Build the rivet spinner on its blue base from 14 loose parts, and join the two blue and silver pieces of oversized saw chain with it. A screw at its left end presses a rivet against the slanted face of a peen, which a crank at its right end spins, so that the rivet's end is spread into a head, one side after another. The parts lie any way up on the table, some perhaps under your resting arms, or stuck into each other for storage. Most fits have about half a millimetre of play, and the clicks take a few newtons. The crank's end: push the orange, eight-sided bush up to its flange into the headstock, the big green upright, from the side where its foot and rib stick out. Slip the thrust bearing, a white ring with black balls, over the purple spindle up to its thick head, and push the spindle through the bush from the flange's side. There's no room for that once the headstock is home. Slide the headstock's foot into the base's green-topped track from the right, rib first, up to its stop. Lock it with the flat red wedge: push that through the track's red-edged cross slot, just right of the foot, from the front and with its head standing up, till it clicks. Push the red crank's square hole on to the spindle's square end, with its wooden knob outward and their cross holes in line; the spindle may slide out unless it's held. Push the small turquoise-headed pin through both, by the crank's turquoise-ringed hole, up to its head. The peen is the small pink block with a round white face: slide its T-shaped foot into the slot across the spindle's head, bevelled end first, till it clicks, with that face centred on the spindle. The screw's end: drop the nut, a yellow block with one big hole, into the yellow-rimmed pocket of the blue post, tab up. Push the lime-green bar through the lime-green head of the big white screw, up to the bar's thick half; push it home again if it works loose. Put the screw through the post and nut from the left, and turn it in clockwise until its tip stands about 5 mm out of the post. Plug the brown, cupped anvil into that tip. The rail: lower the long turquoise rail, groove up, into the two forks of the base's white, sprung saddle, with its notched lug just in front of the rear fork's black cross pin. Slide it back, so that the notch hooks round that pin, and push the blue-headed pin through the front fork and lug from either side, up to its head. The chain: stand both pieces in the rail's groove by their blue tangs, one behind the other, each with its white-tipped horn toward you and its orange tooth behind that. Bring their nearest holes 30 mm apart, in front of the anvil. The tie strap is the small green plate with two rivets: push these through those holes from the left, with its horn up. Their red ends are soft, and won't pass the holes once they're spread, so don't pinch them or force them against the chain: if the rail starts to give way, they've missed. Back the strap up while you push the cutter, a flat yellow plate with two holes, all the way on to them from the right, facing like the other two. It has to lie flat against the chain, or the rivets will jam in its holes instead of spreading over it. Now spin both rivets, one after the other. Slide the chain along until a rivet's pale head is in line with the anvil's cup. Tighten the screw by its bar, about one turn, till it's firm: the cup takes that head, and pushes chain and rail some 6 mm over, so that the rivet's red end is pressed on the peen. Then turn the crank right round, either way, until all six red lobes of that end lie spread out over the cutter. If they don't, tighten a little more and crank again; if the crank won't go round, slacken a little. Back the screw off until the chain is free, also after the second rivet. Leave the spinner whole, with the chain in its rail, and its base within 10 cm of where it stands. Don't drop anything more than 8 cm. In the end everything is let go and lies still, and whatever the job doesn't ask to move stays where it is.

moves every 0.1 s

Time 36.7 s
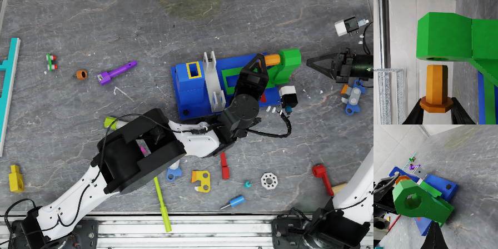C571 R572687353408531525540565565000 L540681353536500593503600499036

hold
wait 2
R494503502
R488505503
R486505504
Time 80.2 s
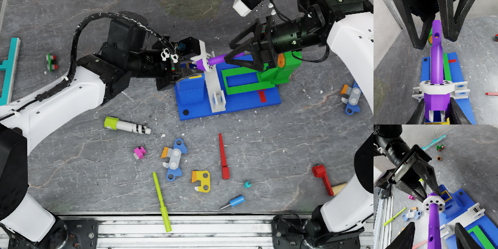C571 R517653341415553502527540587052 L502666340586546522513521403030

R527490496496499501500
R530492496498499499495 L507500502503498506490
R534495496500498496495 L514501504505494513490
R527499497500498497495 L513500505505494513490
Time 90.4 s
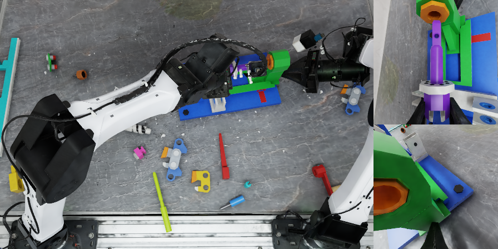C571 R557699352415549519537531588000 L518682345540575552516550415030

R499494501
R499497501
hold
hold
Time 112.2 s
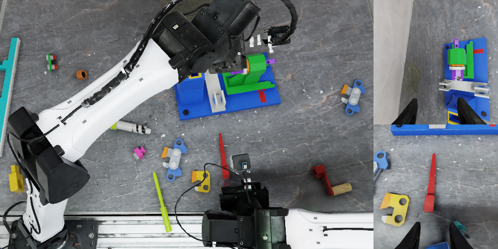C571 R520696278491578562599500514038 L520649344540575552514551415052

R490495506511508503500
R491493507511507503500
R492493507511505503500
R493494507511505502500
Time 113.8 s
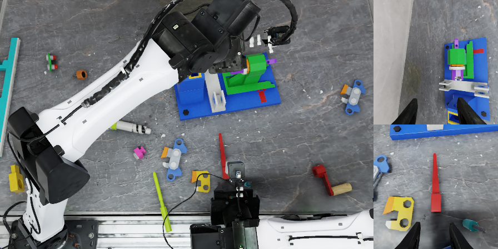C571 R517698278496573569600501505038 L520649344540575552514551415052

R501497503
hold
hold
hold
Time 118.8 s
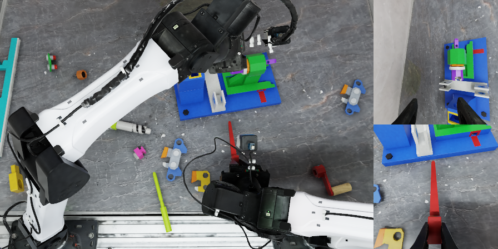C571 R524694292494572569600505503016 L520649344540575552514551415052

R534499528504492494490
R530504529504491496490
R524503531505490498490
R519501532506489500490
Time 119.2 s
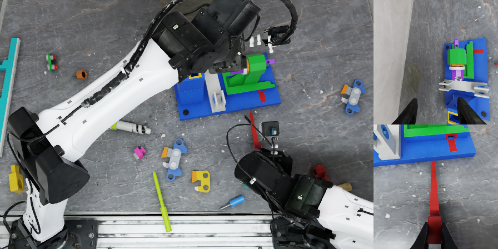C571 R538699299497574567600499505016 L520649344540575552514551415052

R514499531506489501490
R504495525507489502490
R499492523508489503490
R499491522508490503490
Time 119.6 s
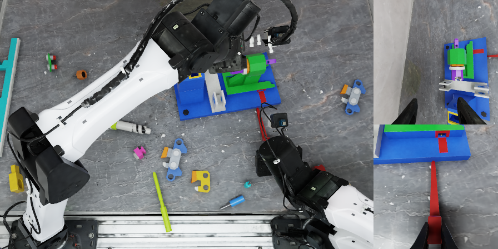C571 R544703304494576564599498511016 L520649344540575552514551415052

R501489524509493504490
R501486527511495504490
R501482529513498504490
R501481530515499504490
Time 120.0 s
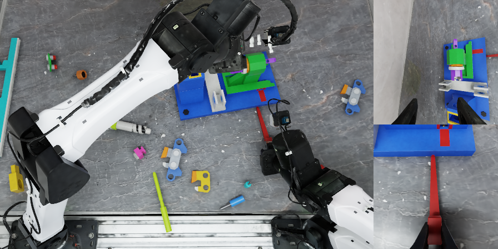C571 R546705305489578561599501517016 L520649344540575552514551415052

R502482530515500504490
R503482530515501503490
R500500500500500500490
R500500500
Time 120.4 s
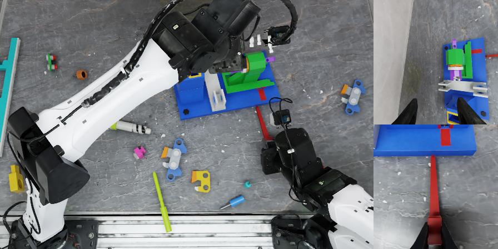C571 R546705305487578561598502518016 L520649344540575552514551415052

R500501498
R498498499
R499499498
hold
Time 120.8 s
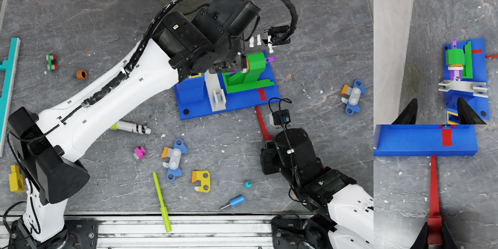C571 R546705305487578561598502519016 L520649344540575552514551415052

hold
hold
R503497505503502500490
R505494511505502500490
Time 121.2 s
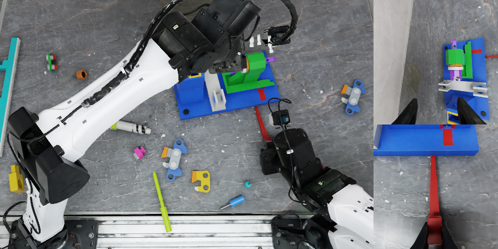C571 R546705305487578561598502519016 L520649344540575552514551415052

R506492515507503500490
R506490517509502500490
R506488520511502501490
R506485523512503501490
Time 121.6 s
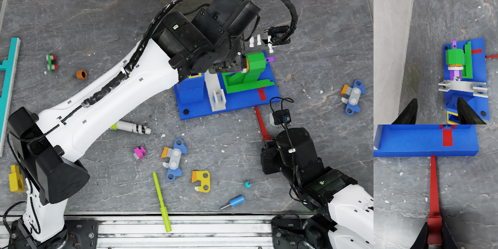C571 R546705305485578560598503519016 L520649344540575552514551415052

R507484526514503500490
R507483528515504500490
R508481530516504500490
R507481529516505501490
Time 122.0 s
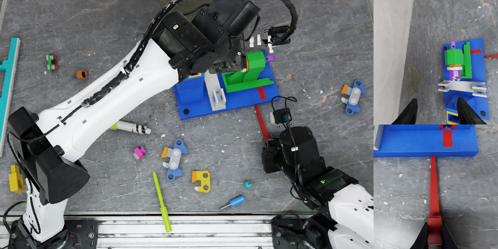C571 R546705306484578561598503521016 L520649344540575552514551415052

R507481528515505501490
R506481526515506501490
R506481526515506500490
R506481526514506500490
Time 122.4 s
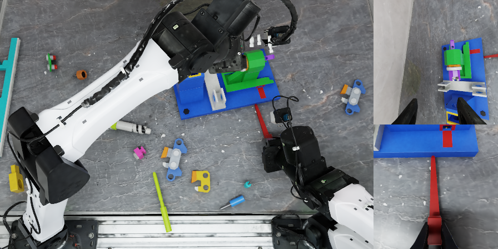C571 R546705307484577561598503521016 L520649344540575552514551415052

R506481526514506500490
R506481526514506500490
R506481526514506500490
R506481525514506500490
R504486516510504500490
R502491509506503500490
R501493504503502500490
R501489499502502499490
R502486494500502499490
R503480493
R503474496
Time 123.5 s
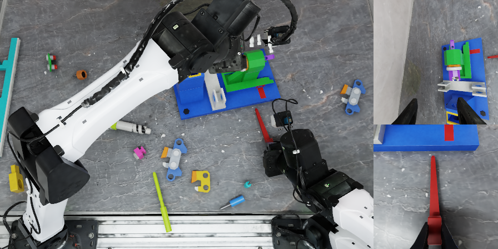C571 R546703303484579559598503522016 L520649344540575552514551415052

R503476502503503499490
R502482505503502499490
R503488506503503499490
R501488508504502500490
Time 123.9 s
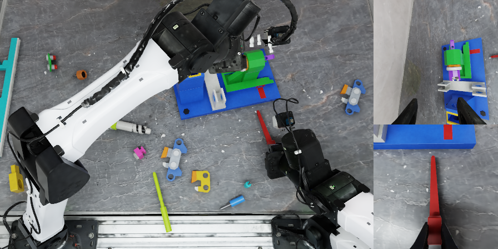C571 R547701301485581557598503522016 L520649344540575552514551415052

R500485511506502501490
R499484512507502501490
R499486511506502501490
R499489509505502501490
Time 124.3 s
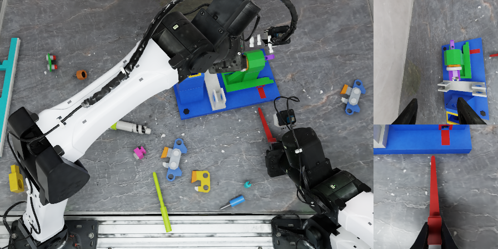C571 R547699303486579559598502520016 L520649344540575552514551415052

R499493506504501501490
R499495504503501501490
R499497503
hold
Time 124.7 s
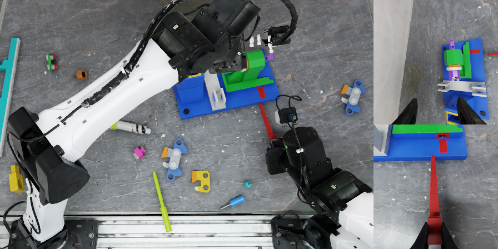C571 R547698304487577562598502519016 L520649344540575552514551415052

hold
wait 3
R500502499
hold
R501503507
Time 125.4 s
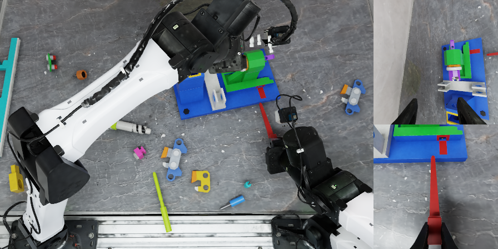C571 R547697305486577563598502519016 L520649344540575552514551415052

R503505515
R502504514
R500502516
R497498517502495501490
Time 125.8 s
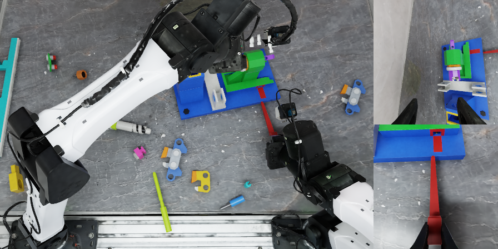C571 R549701308489579560599501517016 L520649344540575552514551415052

R498497519503496502490
R498497514502496501490
R497498511502496501490
R497499510502496501490
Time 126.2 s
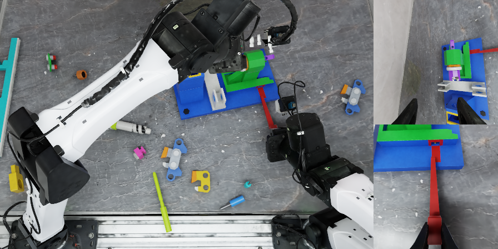C571 R549701312488578561598502518016 L520649344540575552514551415052

R498500510501496501490
R499500510501497500490
R499500510501497500490
R499500509501497500490
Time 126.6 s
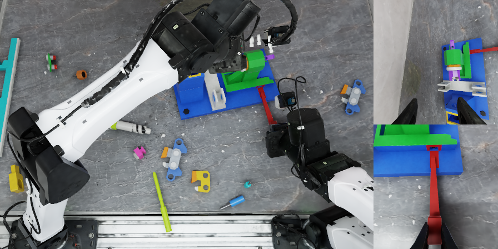C571 R549701315488578562598501518016 L520649344540575552514551415052

R499500506500497501490
R499500503500497501490
R498500501
hold
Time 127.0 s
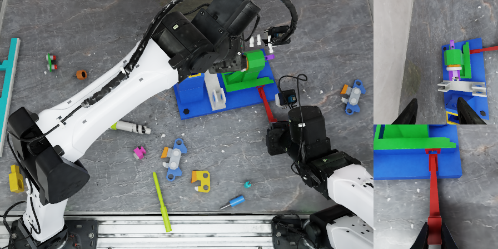C571 R549701316487577562598501518016 L520649344540575552514551415052

hold
hold
hold
hold
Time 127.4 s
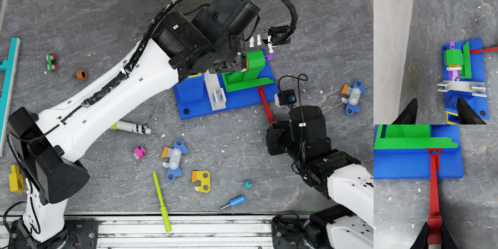C571 R549701316486577562598502520016 L520649344540575552514551415052

hold
hold
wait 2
R500499502
R500499503499500499490
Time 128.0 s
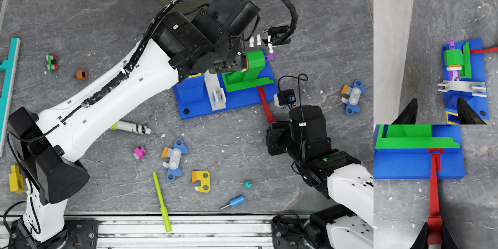C571 R549701316485578561598502521016 L520649344540575552514551415052

R500499503
hold
R501501499
R502502498
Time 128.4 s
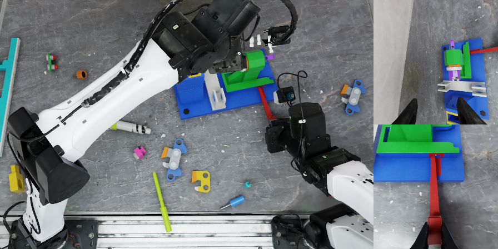C571 R549700317485577562598502521016 L520649344540575552514551415052

R502502498
R501502498
R501502498
R500502498
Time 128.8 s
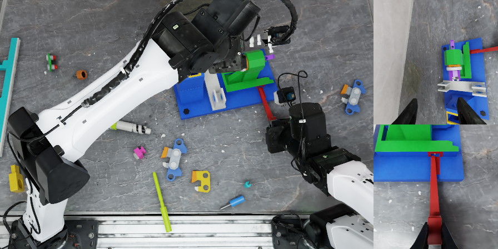C571 R549701317486578561598501521016 L520649344540575552514551415052

hold
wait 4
R500500501
R500500503
R500500503
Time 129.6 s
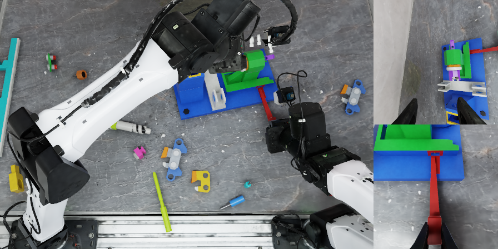C571 R549701317486578561598501521016 L520649344540575552514551415052

R499500502
hold
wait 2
R500500503
R499500505
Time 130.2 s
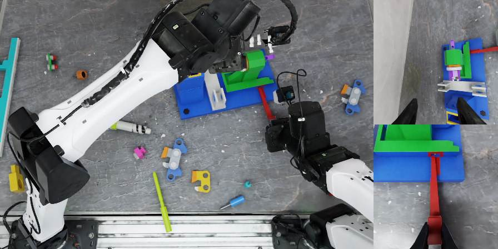C571 R549701318486578561598501521016 L520649344540575552514551415052

R499500504
R500500502
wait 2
R500500503
R499500506
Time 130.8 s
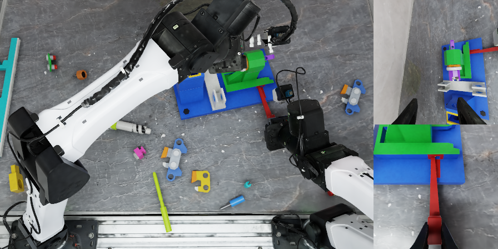C571 R548701319486578561598501521016 L520649344540575552514551415052

R499500507
R499500508
R498500508
R498500508
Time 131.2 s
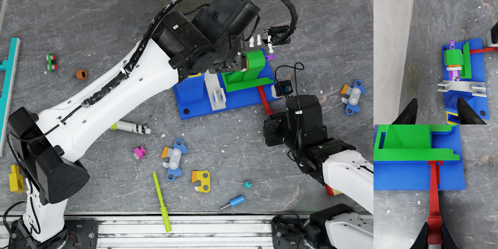C571 R548701322486578561598501520016 L520649344540575552514551415052

R498500508
R498500508
R498500507
R498500508
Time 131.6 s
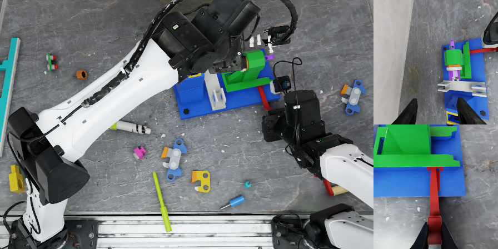C571 R547701324486578561598501520016 L520649344540575552514551415052

R498500508
R498500508
R498500508
R498500508
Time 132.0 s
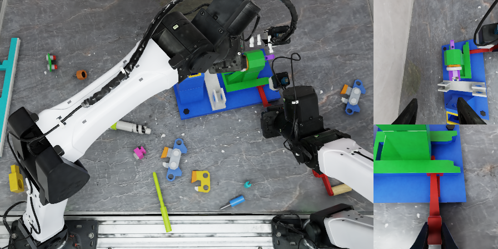C571 R547701326487578561598501520016 L520649344540575552514551415052

R498500508
R498500508
R498500508
R498500508
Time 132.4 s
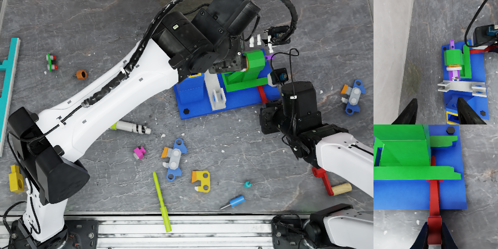C571 R546701329487578561598501520016 L520649344540575552514551415052

R498500509
R498500509
R498500509
R498500510
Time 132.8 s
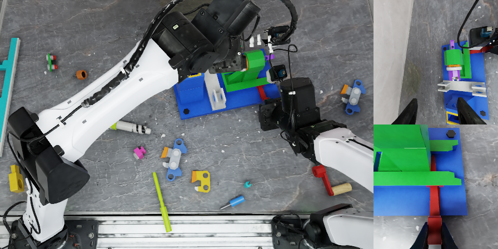C571 R546701331487579560598501521016 L520649344540575552514551415052

R497500511
R497500510
R497500511
R497500510
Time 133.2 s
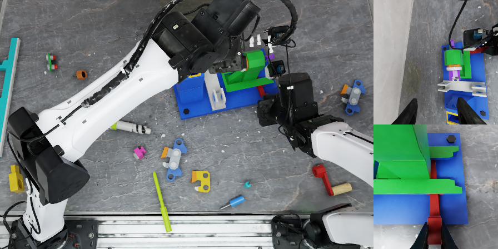C571 R545701334487579560598501520016 L520649344540575552514551415052

R498500509
R498500509
R498500509
R497500509
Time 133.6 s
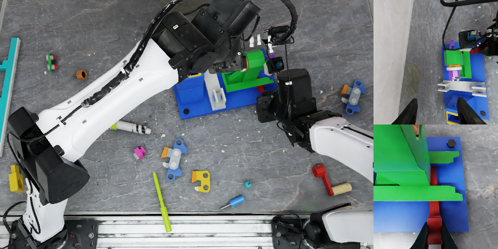C571 R545701336487579560598501520016 L520649344540575552514551415052

R497500510
R497499510
R497499509
R498500506
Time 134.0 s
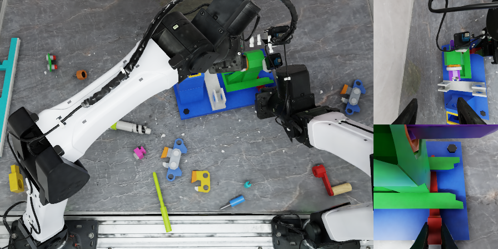C571 R544701338487579560598500521016 L520649344540575552514551415052

R498500505
R498500504
R498500504
R498500504
R498499504
R498500504
R498500504
R499500501
R500500498500500500490
R500500498500500500524
R500500498500500500524
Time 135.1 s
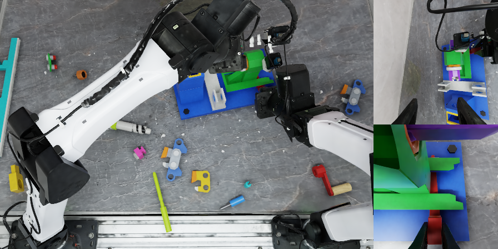C571 R544701338487579560598500521028 L520649344540575552514551415052

R500500499500500500520
hold
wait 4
R502489490
R504479481
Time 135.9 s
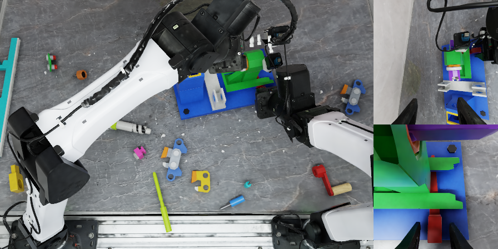C571 R545699338487578561598500521038 L520649344540575552514551415052

R510476470497500499506
R515480464493500499506
R521497456486499497500
R526511450481499495500
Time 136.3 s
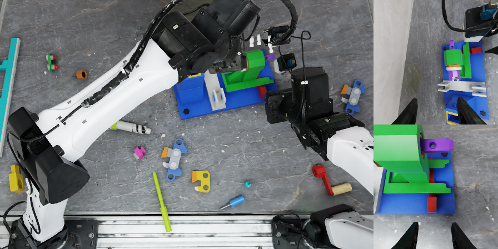C571 R549689330487578561598501520044 L520649344540575552514551415052

R524517453480498495500
R523517451479497495500
R523514451479496495500
R522511453481496495500
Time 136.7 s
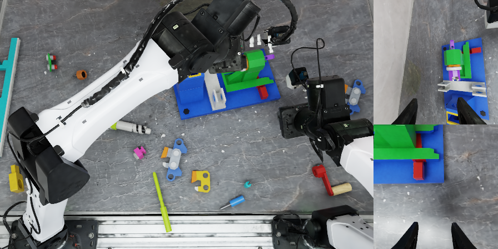C571 R557692318491588547598500520044 L520649344540575552514551415052

R522509452481496496500
R522508451481496496500
R521507453481496497500
R521506452481495497500
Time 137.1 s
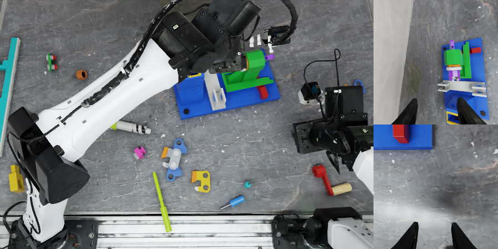C571 R564693307494594533598499520044 L520649344540575552514551415052

R520505453481495497500
R518503456482495497500
R511501467486494498500
R509500472488495499500
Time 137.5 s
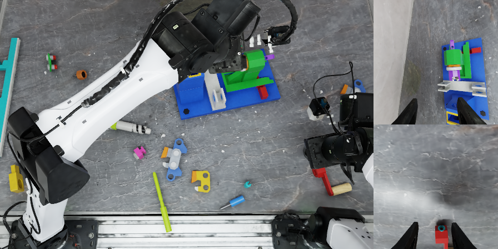C571 R570695296496598519598500521044 L520649344540575552514551415052

R508498476490495499500
R509498477491496499500
R507497480492496499500
R506497482493497499500
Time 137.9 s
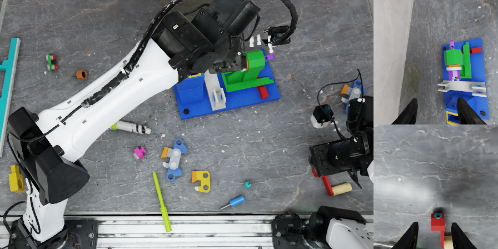C571 R573695291497599512597500523044 L520649344540575552514551415052

R505497484494497499500
R506497486494498499500
R506497486494498499500
R506498486494498499500
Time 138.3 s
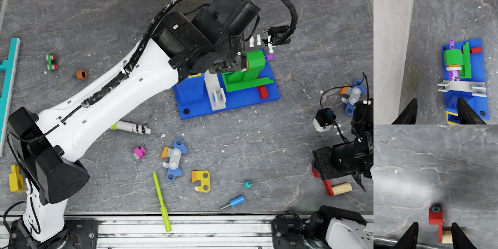C571 R575695288497600509597501523044 L520649344540575552514551415052

R505497487495498499500
R503497490496498499500
R501497492496498499500
R500498493496498500500
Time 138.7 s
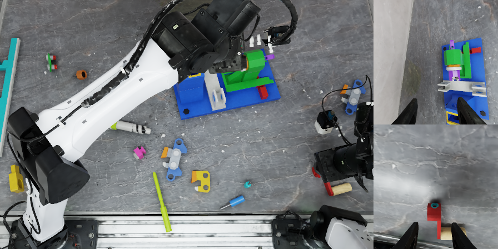C571 R575695287497600508597501524044 L520649344540575552514551415052

R500498494497499500500
R500497494497499500500
R500498495
R501498496
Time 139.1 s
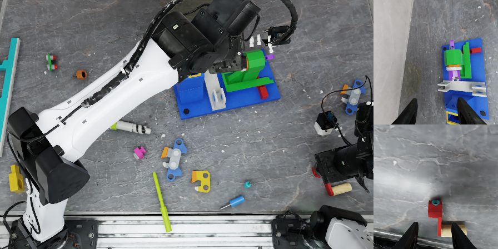C571 R575694286497600506597501525044 L520649344540575552514551415052

R501500498
R500500499
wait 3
R500509501
R500516501500499499500
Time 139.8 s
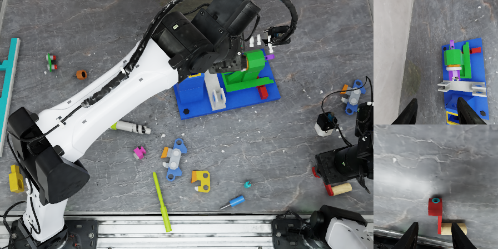C571 R576694286497600505597501525044 L520649344540575552514551415052

R500521501
R499520500
R499517501
R499515502
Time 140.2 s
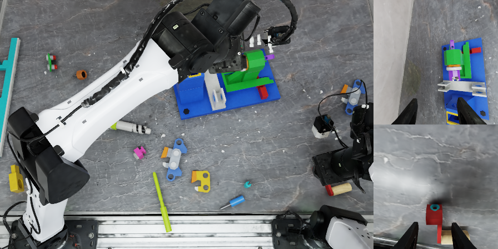C571 R576699286498600504597501525044 L520649344540575552514551415052

R499515501
R499515500
R498514499
R498514499
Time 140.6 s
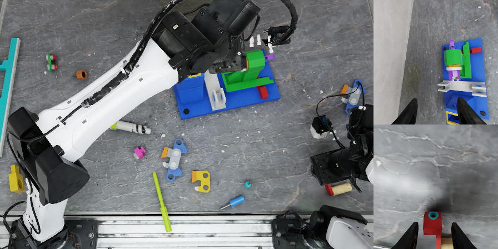C571 R576702286498600505597501525044 L520649344540575552514551415052

R498513499
R498510499499500500486
R498508499499499500486
R498506498499499500492
